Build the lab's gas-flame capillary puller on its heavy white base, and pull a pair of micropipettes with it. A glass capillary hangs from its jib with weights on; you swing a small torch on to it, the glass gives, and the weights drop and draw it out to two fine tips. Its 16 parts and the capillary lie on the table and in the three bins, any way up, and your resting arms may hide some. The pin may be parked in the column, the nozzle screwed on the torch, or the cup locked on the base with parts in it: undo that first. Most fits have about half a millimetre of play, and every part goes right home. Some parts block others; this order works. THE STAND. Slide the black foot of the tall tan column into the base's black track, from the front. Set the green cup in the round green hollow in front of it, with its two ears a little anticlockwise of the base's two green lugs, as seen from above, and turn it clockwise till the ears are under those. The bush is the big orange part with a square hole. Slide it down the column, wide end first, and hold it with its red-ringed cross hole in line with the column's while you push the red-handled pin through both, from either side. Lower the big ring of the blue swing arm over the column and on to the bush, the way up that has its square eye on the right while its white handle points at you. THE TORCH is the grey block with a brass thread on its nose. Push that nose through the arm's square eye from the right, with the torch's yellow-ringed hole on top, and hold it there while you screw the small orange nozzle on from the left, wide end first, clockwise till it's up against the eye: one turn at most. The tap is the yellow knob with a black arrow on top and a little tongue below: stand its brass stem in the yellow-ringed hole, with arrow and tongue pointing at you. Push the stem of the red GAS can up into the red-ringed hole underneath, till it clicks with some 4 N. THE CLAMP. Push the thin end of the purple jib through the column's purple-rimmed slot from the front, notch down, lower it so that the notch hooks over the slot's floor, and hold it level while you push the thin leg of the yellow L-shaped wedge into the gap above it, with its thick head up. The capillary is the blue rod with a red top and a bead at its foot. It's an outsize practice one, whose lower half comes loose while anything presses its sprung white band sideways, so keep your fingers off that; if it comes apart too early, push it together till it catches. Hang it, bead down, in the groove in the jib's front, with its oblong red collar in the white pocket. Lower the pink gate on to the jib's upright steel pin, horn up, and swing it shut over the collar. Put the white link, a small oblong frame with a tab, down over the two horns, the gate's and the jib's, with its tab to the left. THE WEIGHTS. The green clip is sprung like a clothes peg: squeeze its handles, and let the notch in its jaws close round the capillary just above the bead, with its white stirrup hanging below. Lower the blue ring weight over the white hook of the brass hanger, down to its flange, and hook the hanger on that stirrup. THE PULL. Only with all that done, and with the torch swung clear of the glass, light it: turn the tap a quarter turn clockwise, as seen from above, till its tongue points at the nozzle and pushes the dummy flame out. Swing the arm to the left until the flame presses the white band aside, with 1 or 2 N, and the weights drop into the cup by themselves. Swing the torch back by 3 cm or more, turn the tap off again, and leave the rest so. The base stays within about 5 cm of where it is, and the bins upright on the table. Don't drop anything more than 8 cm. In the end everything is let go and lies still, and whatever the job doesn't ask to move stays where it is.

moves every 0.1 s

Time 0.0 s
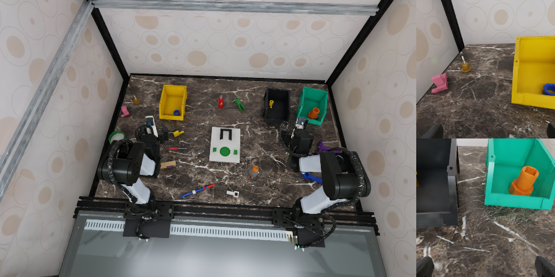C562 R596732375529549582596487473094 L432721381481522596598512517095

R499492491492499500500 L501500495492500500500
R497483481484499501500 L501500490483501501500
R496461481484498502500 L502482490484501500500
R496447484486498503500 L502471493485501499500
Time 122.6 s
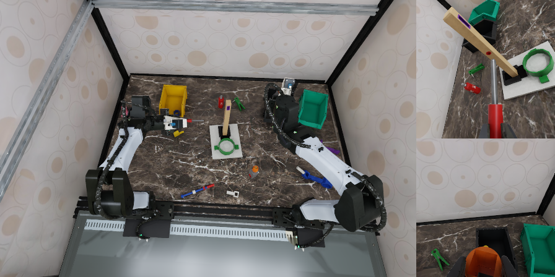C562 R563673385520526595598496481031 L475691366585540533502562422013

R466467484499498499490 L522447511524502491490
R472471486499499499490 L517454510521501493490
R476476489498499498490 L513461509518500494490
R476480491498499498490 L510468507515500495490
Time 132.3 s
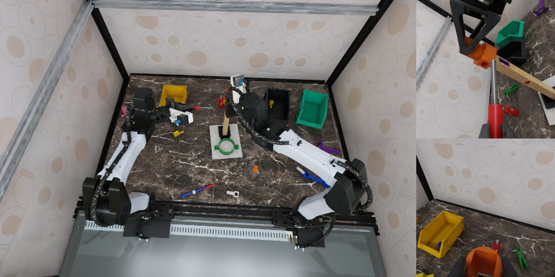C562 R514666381468527591594500533031 L483675368590522538506579440012

hold
hold
hold
hold
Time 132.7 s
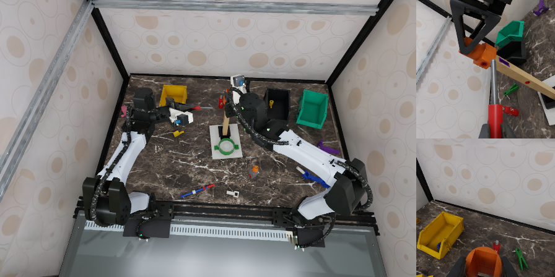C562 R514666381469527591595500532031 L483675368590522538506579440012

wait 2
R500501499
R499502499501500501490
R499505499
R500506498500500500490
R500506498
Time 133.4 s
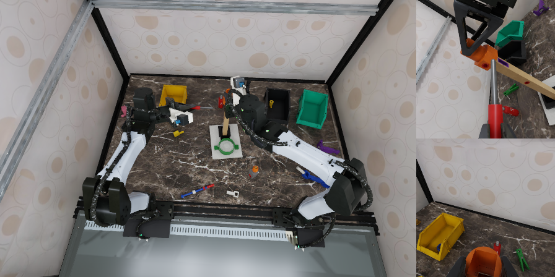C562 R514667381469525592595500532031 L483675368590522538506579440012

R500504498
hold
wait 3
R501508501499500499505 L498510504498497502505
R502516502 L496519508496494504500
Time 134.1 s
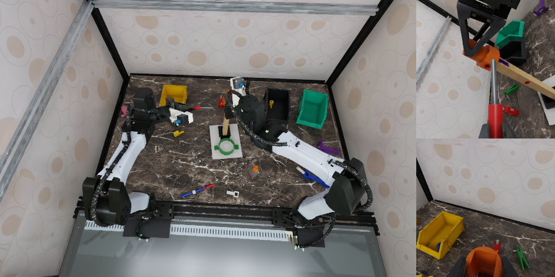C562 R514669380469526591595500532032 L483675368589523538506579439012

R502522502498500498500 L494528512494491506500
R501523503 L492536514492488507500
R499521503 L491546515490486509500
R499524503 L490554516488484510500
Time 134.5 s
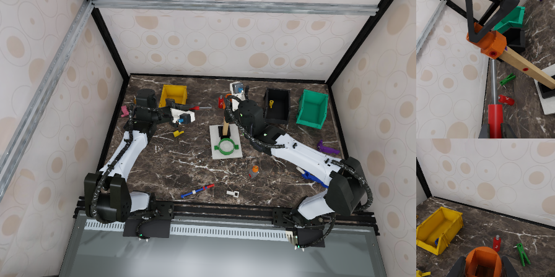C562 R514674380469526591595500532032 L482682372584530545507577436013

R498522503 L490551514489485509500
R499526504 L494551515491484511500
R498529504 L499549516495483513500
R498525503 L501540514497486512500
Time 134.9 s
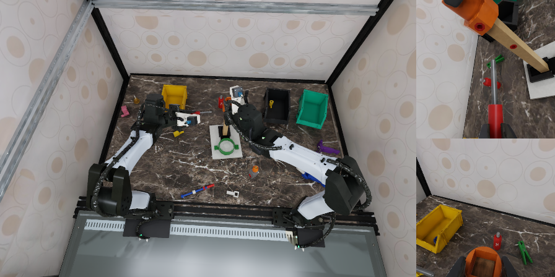C562 R514679380469526591595500532032 L483696375575542550506571430013

R498527503499499499500 L505539513498486512500
R498527503 L507536513499487511500
R498524503 L507530510499489508500
R497525503500499500500 L509523505499493505500
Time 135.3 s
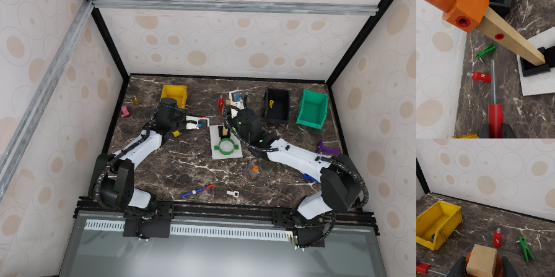C562 R514684380469526591595500532032 L487705377568551553503570429013

R497525503 L509513502499495502500
R497523503 L510508500500497501500
R497527503 L507506500
R497531503497499498500 L500504503501497500500
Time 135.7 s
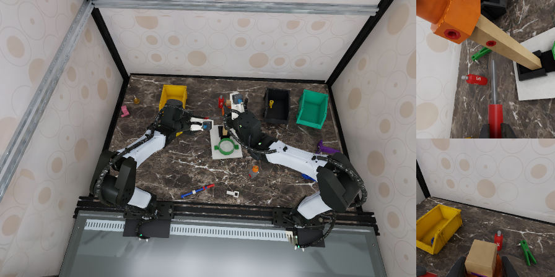C562 R514685380468520593595501532032 L491707376567553552502569428013

R497534502496499498500 L497503504501496500500
R497537502495499497500 L497503504501497500500
R498540501493499496500 L497503503501497500500
R498540501492499495500 L497503503501497500500
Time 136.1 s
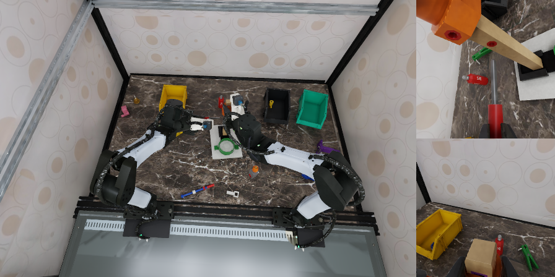C562 R514685381468516594595502532032 L491707377567552553503570428013

R498543500490499494500 L497503503501497500500
R499546500489499493500 L497504501
R499546500489499493500 L498505500
R499547500489498493500 L499503499
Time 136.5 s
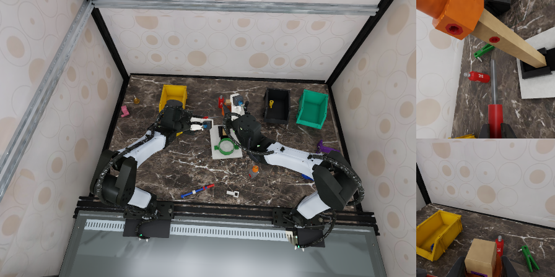C562 R514685381469515594595502531032 L490707377565552555504570429013

R499547499488498493500
R499547500488498492500
R499547500488499492500
R499547500488499492500
R499547500488499492500
R499547500488498492500
R499547500488498492500
R499547500488498492500
R500532500492499494500
R500517499496500496500
R500502499500500498500
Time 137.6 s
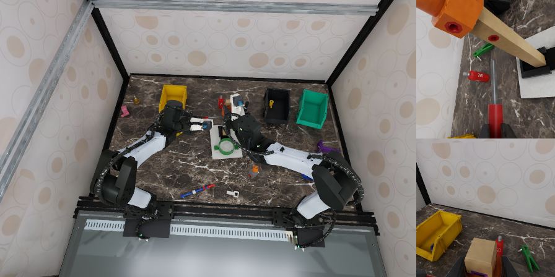C562 R514685381469515594595502531032 L490708377565552555504570429013

R500487500505500500500
R501488501504501500500
R501490501503500500500
R501491501
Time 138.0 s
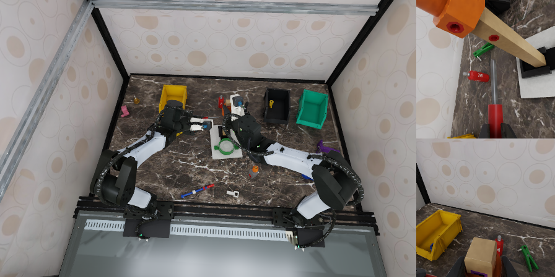C562 R514685380469515594595502531032 L490708377565552555504570429013

R501491501
R501491501
R501491501
R501494502501500501500
R501497502
R501497501
R500497501
R500497501
R499497500
R499497500
R499497500
R500497501
R499498500
R499498500
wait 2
R499504500 L501500499
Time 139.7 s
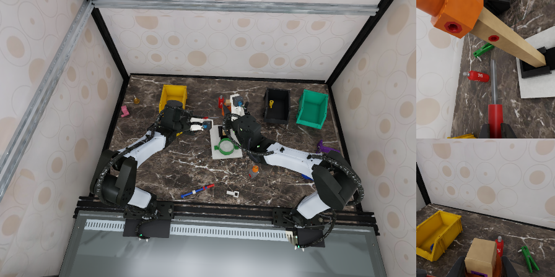C562 R514685380469514594595502532032 L490708377565552555504570429013

R499510500 L501500498
R499516500
R498522500501500500500
R498522501
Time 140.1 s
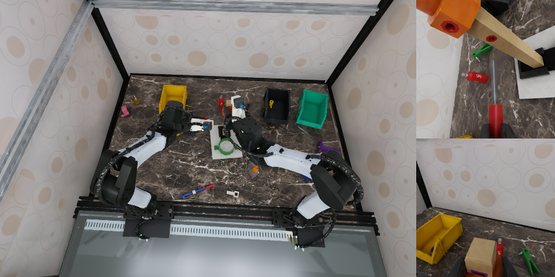C562 R514685380468510594595502532032 L490708377565552555504570429013

R497527501 L499498500
R497531501496500498500 L499498500
R497534501495500498500 L499498500
R497537501494500497500
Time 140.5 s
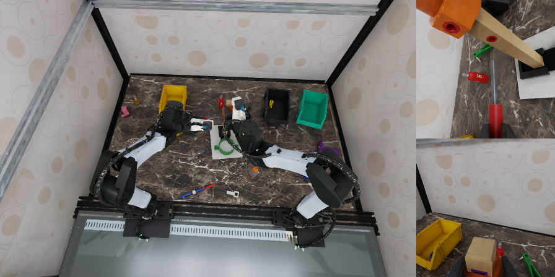C562 R515685380469505595595503531032 L490708377566552555504570429013

R497539501493500496500
R497541501491500495500
R498544501489500494500
R498545501488500494500
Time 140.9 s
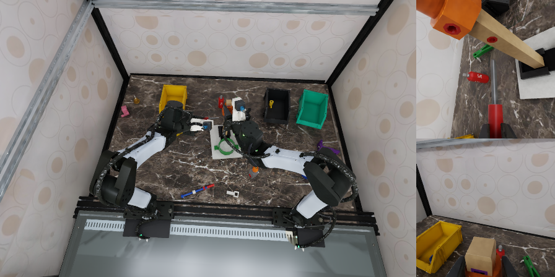C562 R514685380469502595595503531032 L490708377566552555504570429013

R498546500488500493500
R498546500488500493500
R498546500488500493500
R498546500488500493500
R498546500488500493500
R498546500488500493500
R498546500488500493500
R499545500488500493500
R499545500487500493500
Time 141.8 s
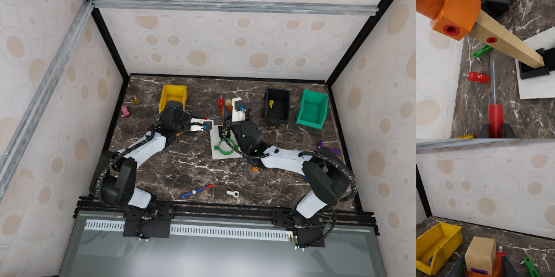C562 R514685381469501595595504531032 L490708377566552555504570429013

R499545500487500493500
R499531499492500494500
R500516499496500495500
R501503499500501497500
R501489500504501498500
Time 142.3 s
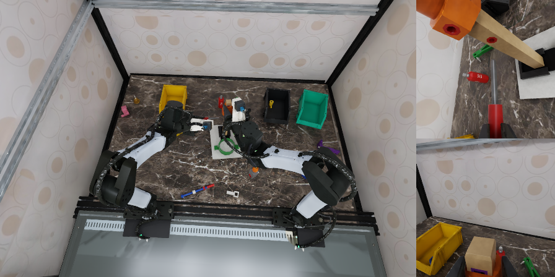C562 R514685380469501595595503531032 L490708377566552555504570429013

R501492500503501498500
R500495500
R500494500
R501494500
R501494500
R501495500501501499500
R501497500
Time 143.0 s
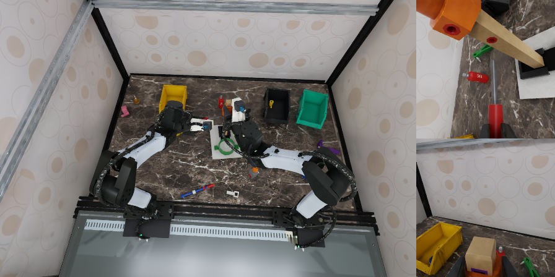C562 R514685380468501595595503532032 L490708377566552555504570429013

R501499501500501500500
R502499501
R502499501
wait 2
R500504500 L500500500500498501500
R499510499501500500500 L500499500500497501500
R499516499
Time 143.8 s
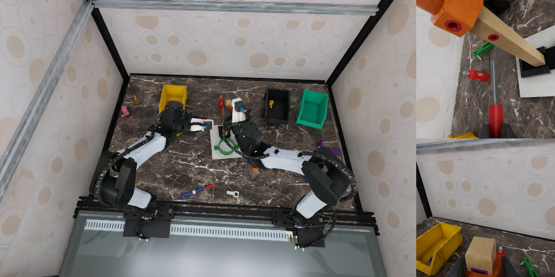C562 R514685380468499595595503532032 L490708377564552556505570429013

R499522500501500501500
R499522501
R498526501
R498531501495499498500
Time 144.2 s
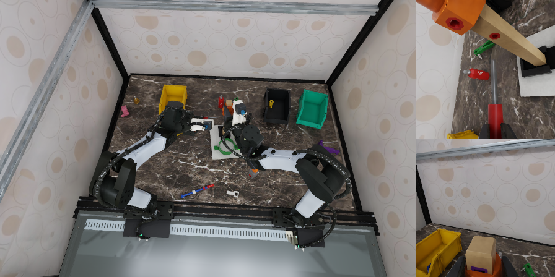C562 R515685380470493595595504531032 L490708377563553557506570429013

R498533501494499497500
R498536501493499497500
R497539501492499496500
R497541501490499495500
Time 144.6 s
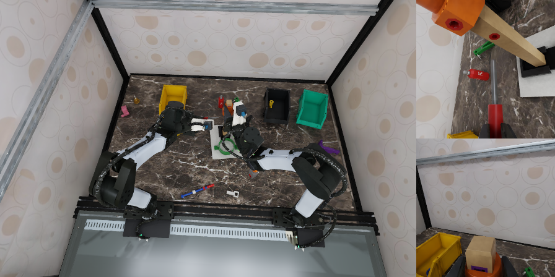C562 R515685380470489595595504531032 L490708377563553557506570429013

R497544501489499494500
R497545501488499494500
R497546501488499493500
R497546501487499493500
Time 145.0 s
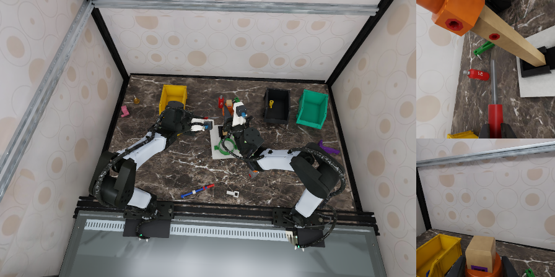C562 R515685380470488595595504531032 L490708377563553557506570429013

R497546501487499493500
R497546502487499493500
R497546502487499493500
R497546502487499493500
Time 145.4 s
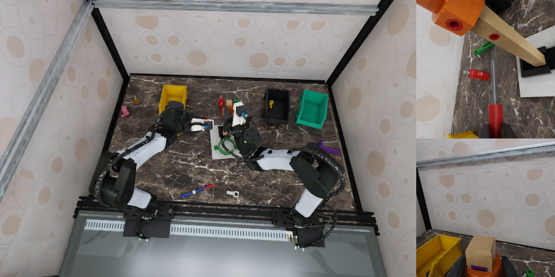C562 R515685380470487595595504531032 L490708377563553557506570429013

R497546501487499493500
R497546501486499493500
R497546502486499493500
R498531501491499494500
R499516500496500496500
R499503498500500497500
R500489498504501499500
R500492498503500499500
R499495499502500499500
R499495499
R500495499
R500495499
R499495499
R500497499501500500500
R500499500
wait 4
